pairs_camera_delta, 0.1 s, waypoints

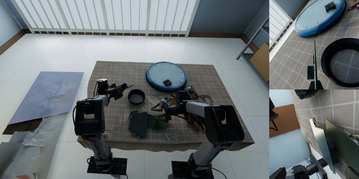R 132 152 814, -89 22 39, 42 72 55, 88. L -72 -4 889, 67 -25 70, 42 90 -9, 3. Camera 824, -1 -63 -78

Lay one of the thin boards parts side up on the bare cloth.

R: position x=-16 y=+8 z=-3 rotation rx=+12.0 ry=-9.0 rz=-1.8 | L: position x=-70 y=-8 z=+53 rotation rx=+21.5 ry=-18.7 rz=+13.5 grip=-3
